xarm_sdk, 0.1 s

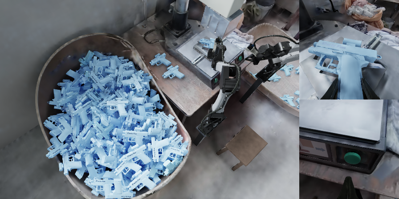R 164 -225 78, 63 17 -75, 26 -97 0, 0. L 356 -39 153, 64 -64 -42, -71 -71 1, 39. Camera -111 961 1319, 35 -30 -89, -65 -76 0
right.set_servo_cartesian([163.5, -225.2, 77.7, 179.9, -41.0, 14.9])
right.set_gripper_position(0)
left.set_servo_cartesian([356.4, -39.2, 153.2, 178.6, -65.0, -43.6])
left.set_gripper_position(353)

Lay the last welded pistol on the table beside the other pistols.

right.set_servo_cartesian([163.5, -225.5, 77.6, 179.8, -41.0, 15.0])
left.set_servo_cartesian([359.3, -36.6, 154.0, 179.0, -65.0, -43.5])
left.set_gripper_position(0)
